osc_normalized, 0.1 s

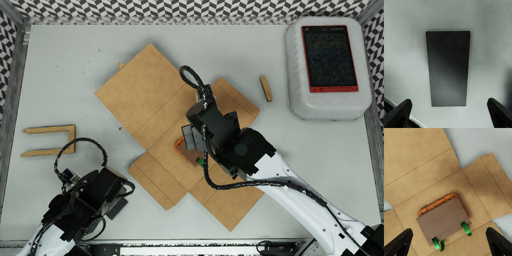R 340 -38 149, 46 16 -87, 29 -96 -3, 91. L 158 247 64, 14 16 -98, 74 -67 0, 91. Camera 155 7 851, 25 -1 -97, -1 -100 1

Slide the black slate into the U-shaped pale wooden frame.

[0.000, 0.000, 0.000, 0.000, 0.000, 0.000, -1.00, 0.000, 0.000, 0.000, 0.000, 0.000, 0.000, -1.00]
